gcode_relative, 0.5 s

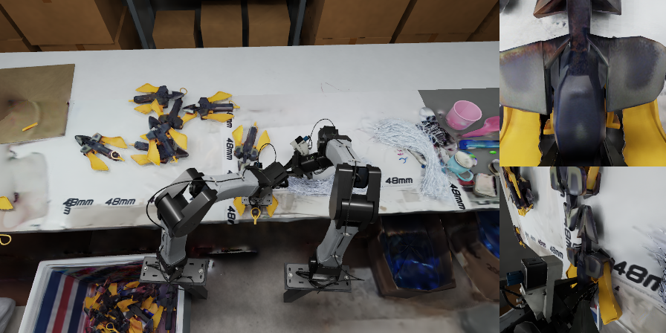R 328 -112 98, 2 78 -62, 0 -62 -78, 0. L 253 -25 17, 23 1 -97, 2 -100 -1, 33. Camera -154 -6 969, 49 1 -87, 4 -100 1

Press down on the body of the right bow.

T1 G91 G1 X0.3 Y0.0 Z0.1 A0.2 B0.0 C0.0 S0.0
T2 G91 G1 X0.0 Y0.0 Z0.0 A0.0 B0.0 C0.0 S0.0
